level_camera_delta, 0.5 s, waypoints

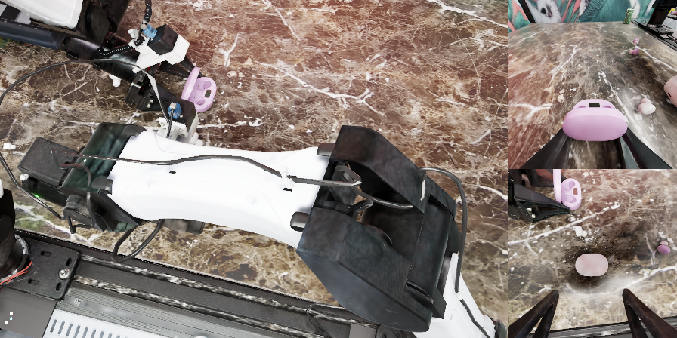R -106 631 261, 15 88 45, 94 1 -34, 82. L -101 688 450, 88 42 -24, -26 0 -96, 57. Camera 700, 0 91 42, 100 0 0

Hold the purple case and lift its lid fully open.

R511527526502500497501 L498503499499499502496
